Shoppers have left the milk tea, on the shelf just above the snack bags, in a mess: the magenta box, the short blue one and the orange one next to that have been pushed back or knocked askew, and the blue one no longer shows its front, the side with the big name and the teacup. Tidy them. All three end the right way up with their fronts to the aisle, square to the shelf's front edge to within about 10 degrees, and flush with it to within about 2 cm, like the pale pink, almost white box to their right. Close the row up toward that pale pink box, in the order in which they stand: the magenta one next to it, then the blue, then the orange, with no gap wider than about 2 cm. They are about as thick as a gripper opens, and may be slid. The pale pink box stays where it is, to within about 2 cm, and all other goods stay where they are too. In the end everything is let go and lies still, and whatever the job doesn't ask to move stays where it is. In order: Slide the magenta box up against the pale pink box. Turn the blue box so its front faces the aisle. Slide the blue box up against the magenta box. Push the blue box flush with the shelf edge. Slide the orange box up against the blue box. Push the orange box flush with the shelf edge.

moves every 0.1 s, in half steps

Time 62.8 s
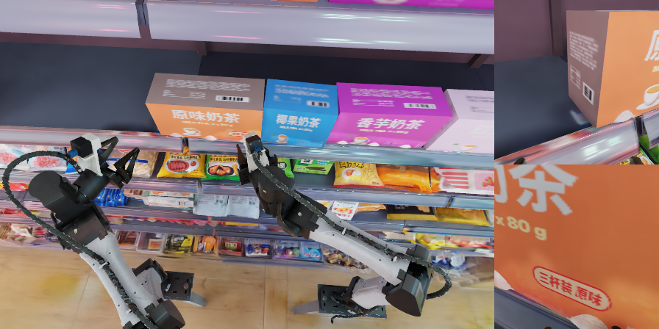C560 R502658349464510593593493537042 L429646341546500589589499454073

R568438444509500515540 L500500500500500500528
R567418442514498523540 L500500500500500500512
R548418454516498525529 L500500500500500500505
R537432461514496521512
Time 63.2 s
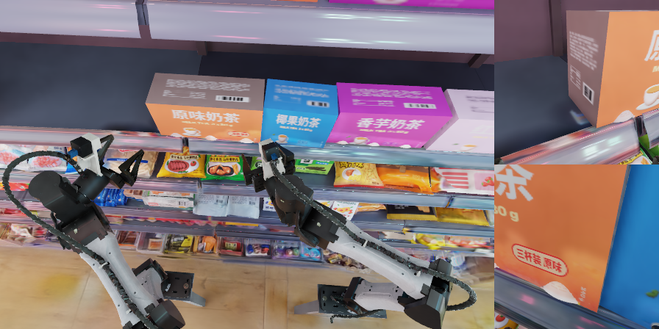C560 R511656344465509593593493536090 L429646341546500589589499454093

R529440465512496519505
R529442463512496519500
R531434463514496521500
R529432465514496521500
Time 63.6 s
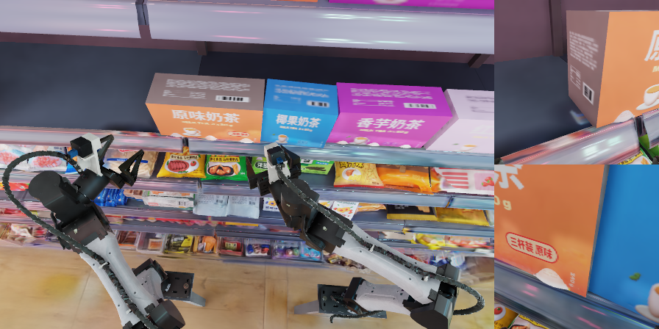C560 R514656342465510593593492535093 L429646341546500589589499454093

R527432468514496521500
R525436468514494521500
R525438468512494521500
R522438470512494521500
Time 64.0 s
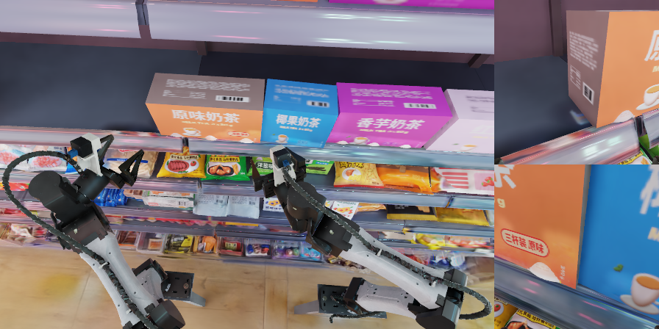C560 R517656340466510593593492535093 L429646341546500589589499454093

R514434473514494521500
R508438475514494521500
R506440477514494519500
R506438477514494521500
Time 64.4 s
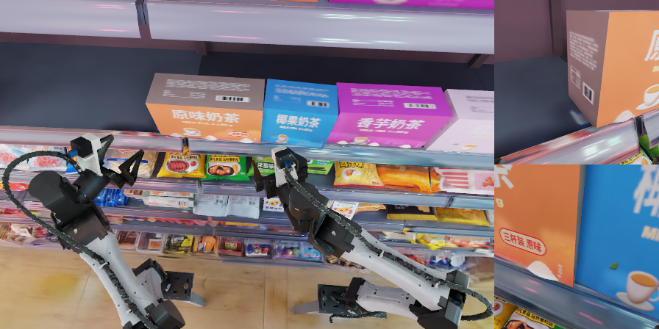C560 R518656340466510593593492535093 L429646341546500589589499454093

R506436477514494521500
R506440479512494519500
R503452486509496517500
R495470490507496511500
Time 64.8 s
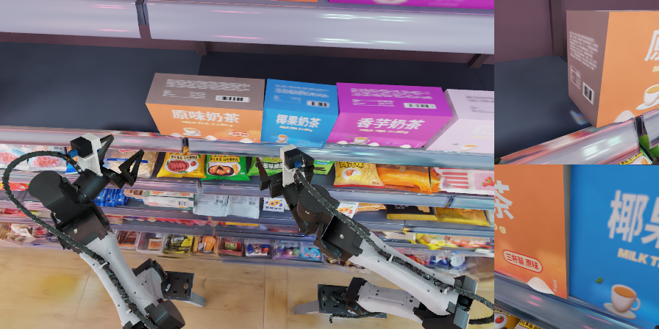C560 R520650338465504594594497535093 L429646341546500589589499454093

R492484495504496506500
R494490497
R496496498
hold
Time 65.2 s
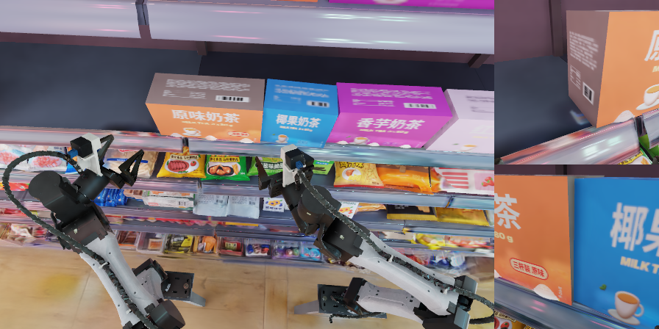C560 R519648337464501593593499536093 L429646341546500589589499454093

hold
hold
hold
hold
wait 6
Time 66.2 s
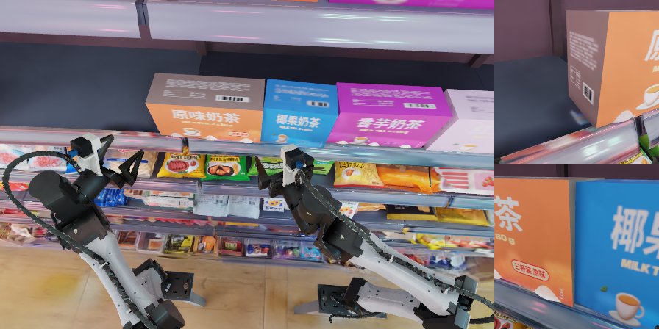C560 R519648337464501593593499536093 L429646341546500589589499454093

hold
hold
hold
hold
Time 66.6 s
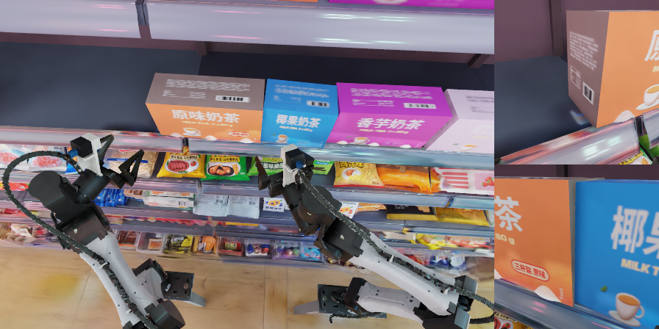C560 R519648337464501593593499536093 L429646341546500589589499454093

done
